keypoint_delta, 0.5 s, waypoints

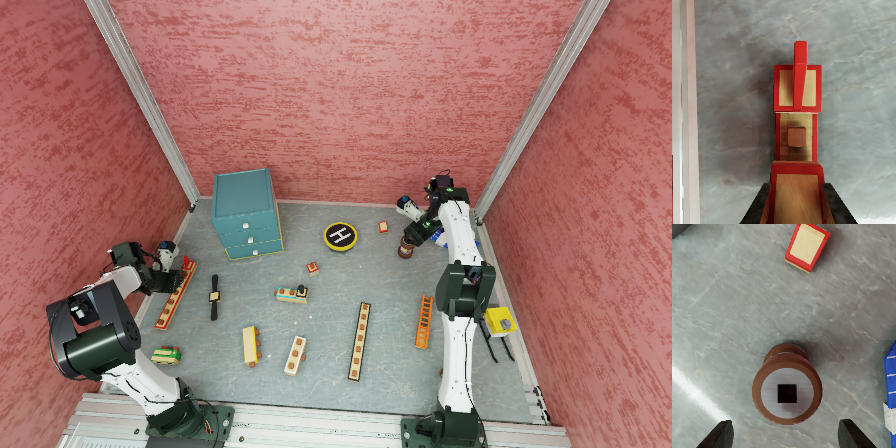R 258 780 594, -23 95 23, 73 1 68, 64. L -496 845 465, 6 87 49, 99 0 -12, 31. Camera 896, 1 77 64, 100 -1 0

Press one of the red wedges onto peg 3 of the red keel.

R500500500497500497503500503 L504525491476510482538512475
